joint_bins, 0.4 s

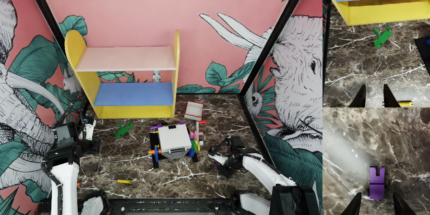R joints 1 66 29 -46 -6 -43, 173 -283 22, 10 9 -99, 71 -71 1, 45. L joints 19 50 56 -58 15 20, 238 335 221, 64 -7 -77, -10 -99 0, 25. Camera -112 36 878, 64 0 -77, -1 -100 0

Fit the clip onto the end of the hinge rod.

129 132 124 136 128 129 127 128 128 128 128 128 128 67
